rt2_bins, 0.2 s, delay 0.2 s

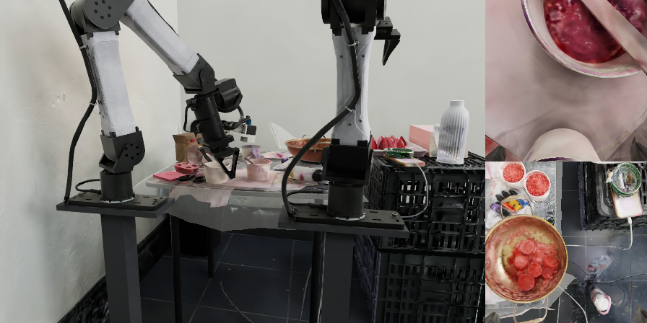R 270 -275 305, 46 -1 -89, 2 -100 2, 92. L 213 55 34, 18 -23 -96, -79 -62 0, 87. Camera -653 -174 248, 96 20 -21, 20 -98 0

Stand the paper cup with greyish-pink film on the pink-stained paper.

0 128 128 128 128 128 128 0 130 126 143 119 117 129 13
